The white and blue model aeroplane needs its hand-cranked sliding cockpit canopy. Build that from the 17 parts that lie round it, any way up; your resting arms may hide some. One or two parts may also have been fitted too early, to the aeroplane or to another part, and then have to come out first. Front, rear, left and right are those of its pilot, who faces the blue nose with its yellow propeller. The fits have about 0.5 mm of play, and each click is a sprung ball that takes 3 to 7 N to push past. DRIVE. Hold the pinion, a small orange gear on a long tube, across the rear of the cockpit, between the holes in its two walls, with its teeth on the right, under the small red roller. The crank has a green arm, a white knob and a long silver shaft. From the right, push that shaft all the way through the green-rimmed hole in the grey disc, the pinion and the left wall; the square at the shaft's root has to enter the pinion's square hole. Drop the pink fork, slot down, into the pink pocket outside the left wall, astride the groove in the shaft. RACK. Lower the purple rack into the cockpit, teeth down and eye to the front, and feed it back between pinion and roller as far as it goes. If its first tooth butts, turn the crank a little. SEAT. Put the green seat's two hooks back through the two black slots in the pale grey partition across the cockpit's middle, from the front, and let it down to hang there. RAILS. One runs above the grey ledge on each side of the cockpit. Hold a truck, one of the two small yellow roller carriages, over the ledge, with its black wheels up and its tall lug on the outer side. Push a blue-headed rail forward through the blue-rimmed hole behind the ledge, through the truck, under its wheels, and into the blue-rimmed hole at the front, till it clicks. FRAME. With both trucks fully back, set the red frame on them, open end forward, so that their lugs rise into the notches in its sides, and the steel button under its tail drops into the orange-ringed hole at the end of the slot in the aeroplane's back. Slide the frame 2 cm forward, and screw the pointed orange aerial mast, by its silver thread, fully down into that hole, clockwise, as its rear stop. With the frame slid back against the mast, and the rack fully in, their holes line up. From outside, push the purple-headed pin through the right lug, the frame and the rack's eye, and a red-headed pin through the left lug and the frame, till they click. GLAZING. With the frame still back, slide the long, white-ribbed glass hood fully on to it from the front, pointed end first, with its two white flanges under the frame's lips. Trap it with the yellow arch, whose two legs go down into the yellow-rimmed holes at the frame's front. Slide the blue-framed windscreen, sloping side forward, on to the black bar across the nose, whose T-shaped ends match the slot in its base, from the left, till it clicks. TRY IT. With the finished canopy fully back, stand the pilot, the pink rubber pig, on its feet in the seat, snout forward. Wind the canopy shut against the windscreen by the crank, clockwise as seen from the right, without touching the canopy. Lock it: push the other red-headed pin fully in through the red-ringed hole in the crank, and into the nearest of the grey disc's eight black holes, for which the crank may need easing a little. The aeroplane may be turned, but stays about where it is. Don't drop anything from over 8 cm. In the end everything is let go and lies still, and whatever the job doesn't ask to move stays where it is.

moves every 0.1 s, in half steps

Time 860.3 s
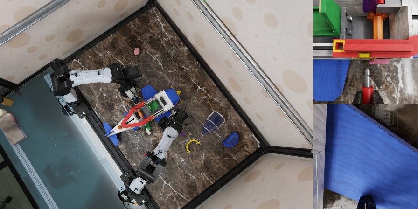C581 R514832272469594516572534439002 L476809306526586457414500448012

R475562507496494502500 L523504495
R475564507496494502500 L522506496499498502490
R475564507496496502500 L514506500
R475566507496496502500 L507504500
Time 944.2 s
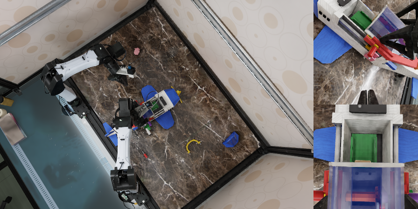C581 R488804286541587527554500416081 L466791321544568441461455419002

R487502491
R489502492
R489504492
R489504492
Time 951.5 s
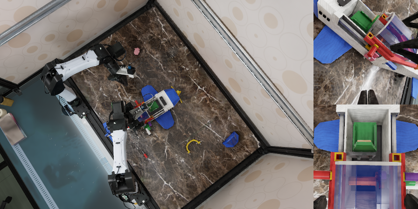C581 R482800283541587528554501416091 L466791321544568441461455419002

R466416468
R491384469497502500500
R519360470493502500500
R580392464483500503500
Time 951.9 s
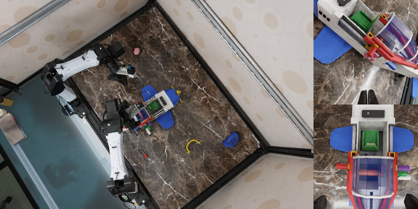C581 R480781284540586531554505416091 L466791321544568441461455419002

R626450455469498505500
R655514439454492509500
R648530438453484513500
R631522441464476519500
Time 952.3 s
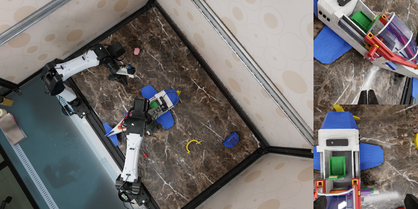C581 R508778277538591516550494414091 L466791321544568441461455419002

R622512443473474520500
R618506435481472523500
R616506431485472524500
R608506422488470523500
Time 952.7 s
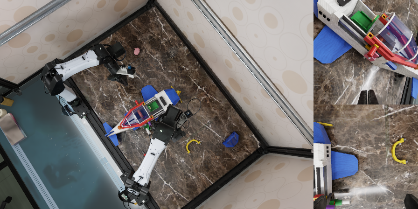C581 R532778265530595509555491417091 L466791321544568441461455419002

R603506419494470523500
R593514412496468522500
R588524408499470522500
R556568432497472525496
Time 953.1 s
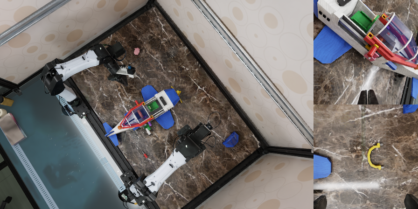C581 R552779248521597509560494420091 L466791321544568441461455419002

R529606459493476527500
R500620493493478527490
R488614513496482522490
R490596517498490516490
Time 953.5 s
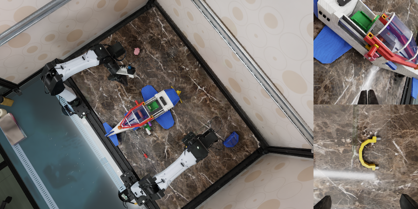C581 R555796243509600503566497425079 L466791321544568441461455419002

R491586516499494512490
R494586515498496513490
R492592511497496515490
R489598509498496513490
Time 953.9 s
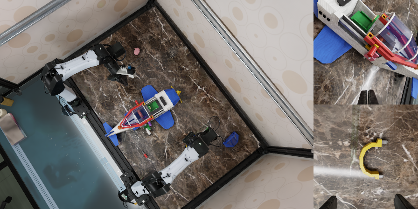C581 R556808244504600500567497426065 L466791321544568441461455419002

R485602507497498510490
R485582507499498509490
R491562509503498507490
R491538509505498503490
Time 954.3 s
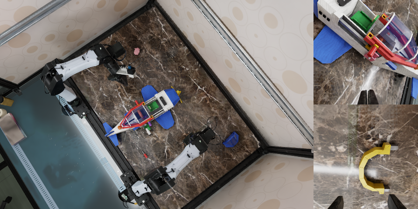C581 R556820244502600498568498426050 L466791321544568441461455419002

R488528506504498505490
R485520504501500506490
R483516503501500506490
R482514502500500507491
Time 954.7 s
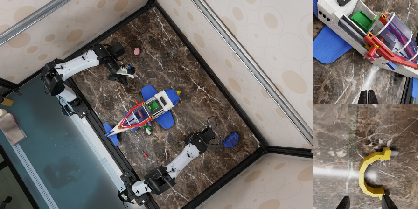C581 R556821245503600500568498427036 L466791321544568441461455419002

R480516500500500507494
R478516499499500509500
R478516499499500509500
R478516496499500509500
R478516496499500509500
R477514498499500509500
R477514498499500509500
R477514498499500509500
R478514496499500509500
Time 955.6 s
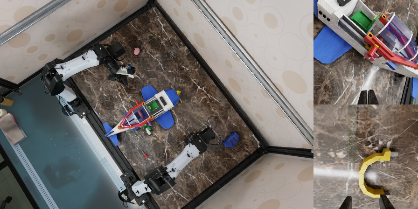C581 R556821245503600500568498427033 L466791321544568441461455419002

R478514496499500509500
R480514498500500507500
R481512499500500507500
R483510500500500507500
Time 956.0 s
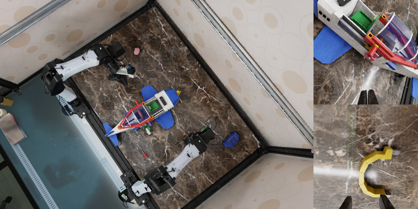C581 R556822244502600499568498427033 L466791321544568441461455419002

R484508501501500506500
R484508501501500506500
R484508501501500506500
R486508500500500507500
R486508500500500507500
R487506501501500506500
R487506501
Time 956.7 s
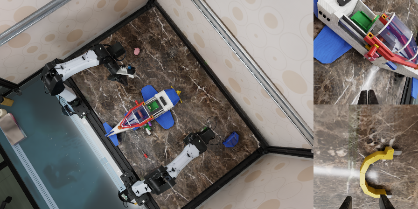C581 R556822244502600500568498427033 L466791321544568441461455419002

R488506499
R488506499
R490504500
R490504500
R490504500
R490504500
R490504500
R491504499
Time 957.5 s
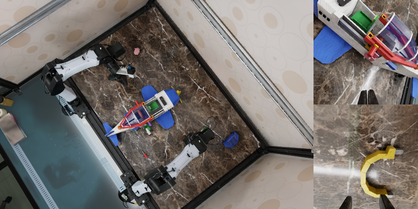C581 R555822244501600500568499427033 L466791321544568441461455419002

R491504499
R494502498
R496500499
hold
R497512500
R497522500
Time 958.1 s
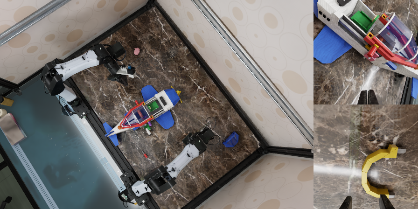C581 R554823244500600500568500427033 L466791321544568441461455419002

R497536500
R500542503502502501500
R502542504
R504534505
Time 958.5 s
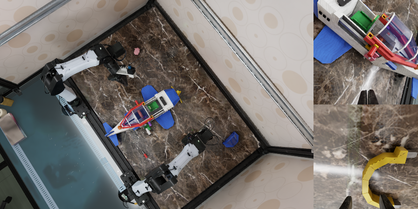C581 R553829244499600499568500427033 L466791321544568441461455419002

R504526508
R505522506
R504522505
R500522503
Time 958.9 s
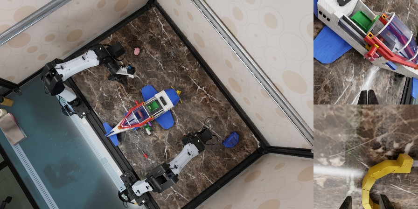C581 R554831244500600500568500427033 L466791321544568441461455419002

R499522502
R499522502
R500516503
R502512501
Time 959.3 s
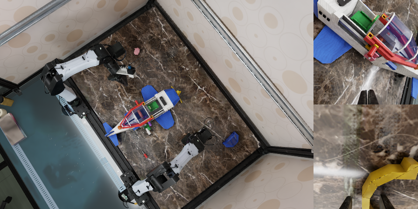C581 R554834244500600500568500427033 L466791321544568441461455419002

R500508503
R500506500
R499504502
R498506499
R497506500
R497506500
R497506500
R498504499
R498504499
R498504499
R497504500
R497506500
R498504499
R498504499
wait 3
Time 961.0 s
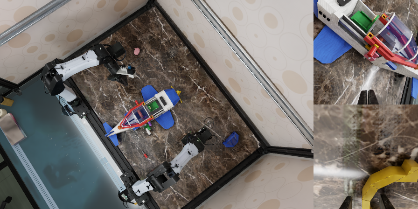C581 R554834244500600501568500426033 L466791321544568441461455419002

R500502500499500502468
R500502500499500502468
R500500500500500500486
R502500501500500500492
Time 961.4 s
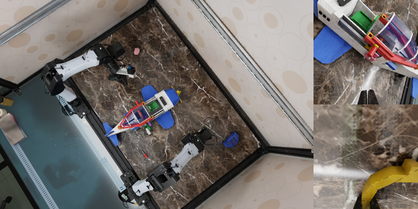C581 R554835244499600500568501426008 L466791321544568441461455419002

R502500501500500500492
R500500500500500500492
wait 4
R500490500 L503496500499498502508
R500480500 L504494501499496502508
R498452506501502498492 L510488500497494505518
R497424510503504495492 L516482499497492505514
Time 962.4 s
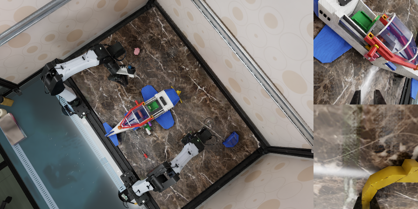C581 R553834244498600500567501426008 L467790321545567441463454419019

R478384534512510484493 L522474501494488505522
R458348559522514469493 L524472500493486507515
R436324572534518460493 L525472496491486509529
R422326567539522459493 L526472494489486509521
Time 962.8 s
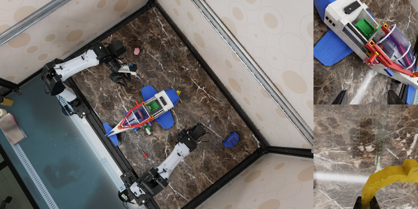C581 R545816252509599510564502423008 L470786322547567443469452418052

R440338563546524457493 L526472494489486509525
R463346569551524453493 L525472496487486511514
R501346587558514443493 L525470493487486511522
R530342603562506434493 L523470492487486511515
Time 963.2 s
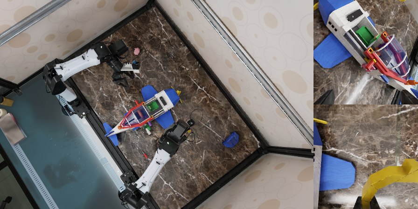C581 R535796263529591530561507421008 L473782322548567443477447418081

R561340610562500427493 L530456485481480513515
R579336613562496421493 L541440480476474517507
R580318604559496417493 L558410470465462522500
R575298598559494412493 L567388462453454528500
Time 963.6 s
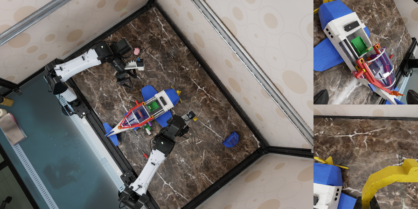C581 R544780279552569551566506425008 L479773319551565443491438422091

R561280583559498412493 L568374453445446532500
R552264572560500410493 L566372449439444537500
R539250552563506412493 L550388447438448539500
R530238537565512413493 L539402449440454538500
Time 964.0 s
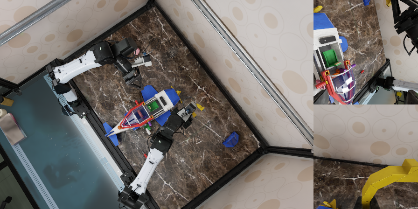C581 R550758289568535564569498428008 L490752312557557441517421440091

R513232509569518417493 L525430459449464533500
R499230487573522419493 L518448468460472528500
R459254471579524434493 L511472481473482520500
R424274462587524447493 L510486490483488513500
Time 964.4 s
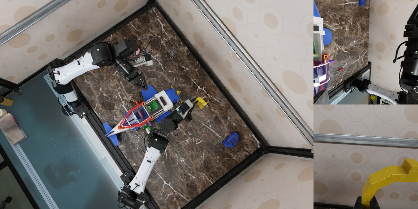C581 R549731293577494564564496423008 L492745308559553439533415458091

R389356480581512479493 L507496493491494506500
R377434493570502508493 L506496495496498502500
R382508497552494530493 L506496495
R391540494541492542493 L506496495
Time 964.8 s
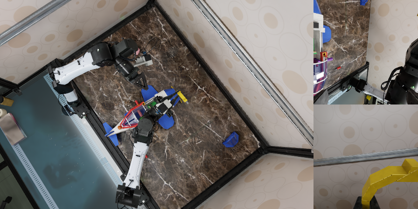C581 R528729299574481564567515427008 L492745308559553439536415461091

R396554484536492546493 L506496495
R396552477535492547493 L508496496
R392548465535494547493 L508496496
R391546459534494549493 L507496497
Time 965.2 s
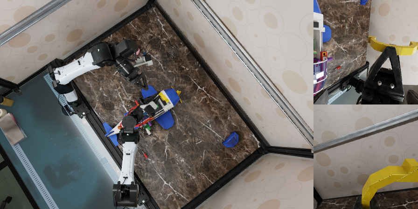C581 R508747301571495570567534434008 L492745307558553439537415461091

R417538465530498544493 L507494497
R444530475526502539493 L505494496
R493502490525506527493 L505494496
R520484502520508517493 L505494496
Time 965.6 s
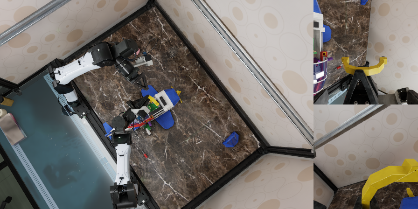C581 R498755299570502572562549439008 L492745307558553439537415461091

R525476503516506509493 L505494496
R518472503514506505493 L505494496
R511460498515504503493 L507494497
R507456497516504502493 L506494499
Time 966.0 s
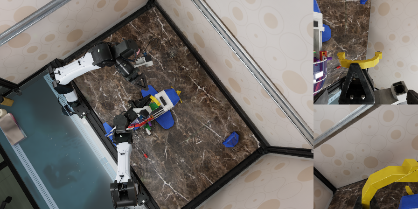C581 R500758300571503570559551438008 L492745307558553439537415461091

R507456497514502500493 L504494501
R507456497514502500492 L504496501
R507456497514502500492 L506496502
R507456497514504500492 L506496502
R507456497514504500492 L504496501
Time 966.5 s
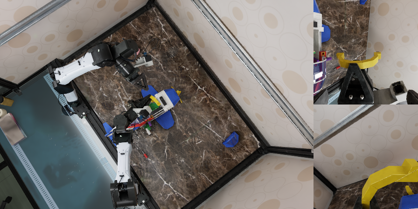C581 R500758300571504570559551438008 L492744307558553439536415461091

R507454497514504500493 L504498501
R507454497514502500493 L504498501
R507454497514502500493 L504498501
R507454497514502500493 L504498501
R508454496514504500493 L504498501
R508454496514504500492 L503498502
R506458495513502502492 L503498502
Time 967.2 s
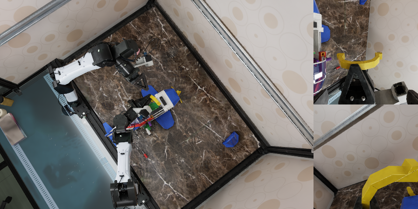C581 R500756300571503570559551438008 L492744307558553439536415461091

R506464495512502501493
R506466495512502501493
R506466495512502501493
R506466495512502501492
R506466495512502501493
R506466495512502501493
R505466493512502501492
R503466495512502501493
R502470494510502500493
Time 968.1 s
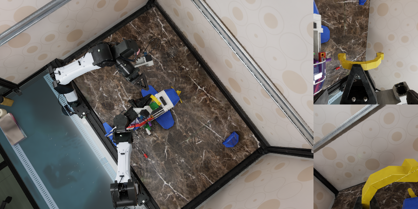C581 R500755300571502570559553439008 L492744307559553439536415461091

R502474494507502500493
R502476494507502500492 L504502498
R502478494507502500493 L507506493
R502478494507502500492 L513512485
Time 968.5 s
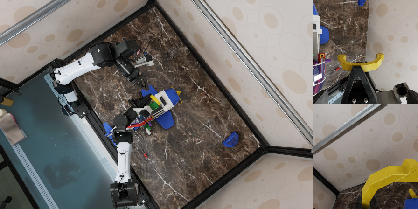C581 R500755301571501570559553439008 L493744307559552439534415461091

R502480494507502500493 L518520478
R502480494507502500493 L522528476
R501480496507500500493 L521528481
R501480496 L518524488500494503500
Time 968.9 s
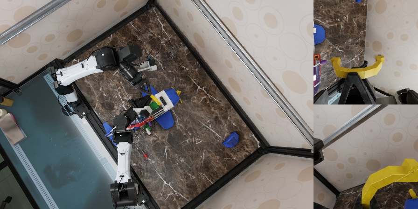C581 R500754301571501570559553439008 L496746302558551436533414461091

R502482494 L515522493500494503500
R502482494 L508514499503492502500
R502482494 L503508502504494501500
R502482494 L499506504504494501500
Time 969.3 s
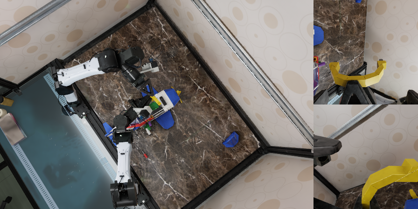C581 R500754300571501570559553439008 L498748301558551436534414462091

R502482494 L497506505503494502500
R502482494 L495508504503494502500
R502482494 L495506504503496502500
R502482494 L493506503505496503500
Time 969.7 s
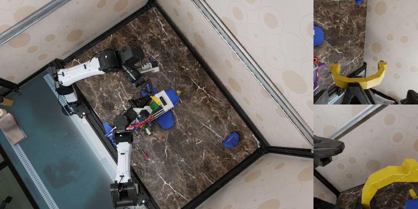C581 R500754300571501570559554440008 L499748301559550437534414463091

R502482494 L493504503505496503500
R502484494 L493502503503496502500
R502486494 L493502503503496502500
R502486494 L493502503503496502500
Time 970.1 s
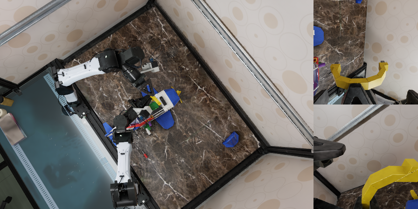C581 R500754300571500570559554440008 L499749301559551437534414463092

R502486494 L493504503503496502500
R502488494 L493502503503496502500
R501488496 L493502503
R501488496 L493502503
R501488496 L493502503
R501488496 L492502501
R501490496 L492502501
R501490496 L493500500
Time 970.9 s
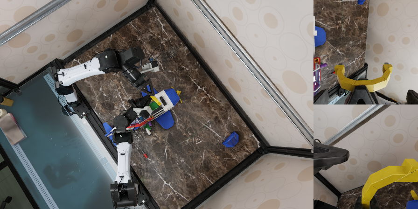C581 R500753300571500570559555440008 L499750302559552438535414462092

R501492498 L493496500
R501494498 L491494499
R501496498 L492494497
R501496498 L492494497
R501496498 L492494497
R501496498 L492494497
L492494497
L494494498
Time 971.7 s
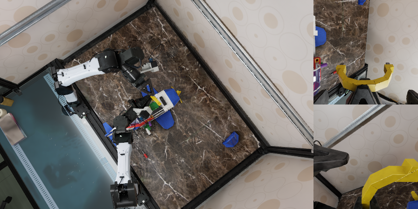C581 R500752300571499570559555441008 L498749302559552438535415462092

L496498499
hold
L500504500
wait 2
L502506497
L505508493
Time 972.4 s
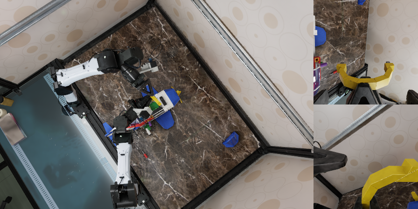C581 R500752300571499570559555441008 L498749301559552438536415462092

L513512489
L520514485502500501500
L528516481
L532524479
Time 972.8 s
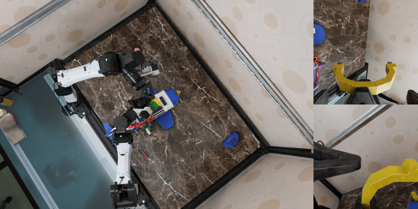C581 R500752300571499570559555441008 L499750298558553438536415461092

L537530482
L537534487500496503500
L535528493
L531528498
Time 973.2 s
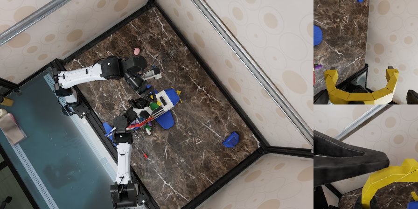C581 R501752300571499570559555441008 L501752294559553438536415461092

L528526503
L524526505
L521524505
L519524504
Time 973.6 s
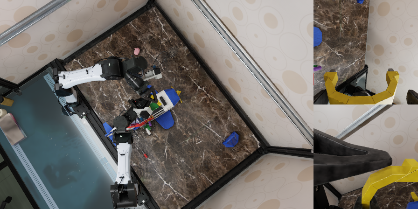C581 R501752300572499570559555441008 L502752295559553439536415461092

L519524504
L519524504
L519524504
L519524504
L519524504
L518522503
L509512501
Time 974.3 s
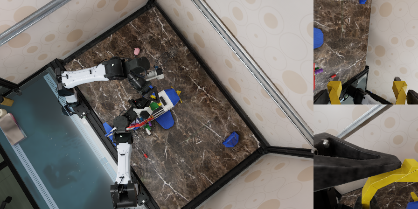C581 R501752300572499570559555441008 L504755295558554439537416462092

hold
hold
hold
L498498499500500500460
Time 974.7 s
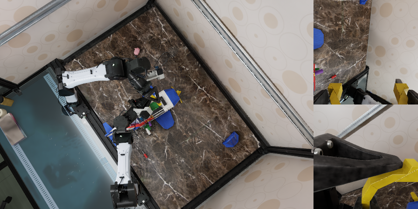C581 R501752300572499570559555441008 L505755295559553439537415462087

L498498499500500500460
L497500500502500501460
L497500500502500501460
L497500500502500501460
